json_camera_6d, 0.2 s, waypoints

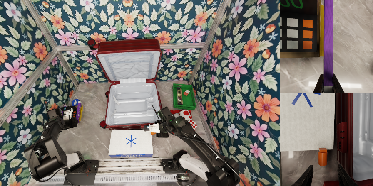R 103 244 779, -37 42 83, -3 -90 44, 44. L -469 215 892, 7 13 99, 97 -22 -4, 14. Camera 897, -2 -64 -77
{"right": {"position": [0.103, 0.244, 0.779], "rotation": [-0.930, -0.131, -0.343, -0.035, -0.898, 0.438], "gripper": 0.044}, "left": {"position": [-0.469, 0.215, 0.892], "rotation": [-0.215, -0.966, 0.141, 0.974, -0.222, -0.040], "gripper": 0.014}}

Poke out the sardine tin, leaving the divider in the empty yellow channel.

{"right": {"position": [0.103, 0.244, 0.779], "rotation": [-0.930, -0.132, -0.344, -0.035, -0.898, 0.439], "gripper": 0.044}, "left": {"position": [-0.471, 0.215, 0.903], "rotation": [-0.205, -0.970, 0.130, 0.976, -0.213, -0.048], "gripper": 0.000}}
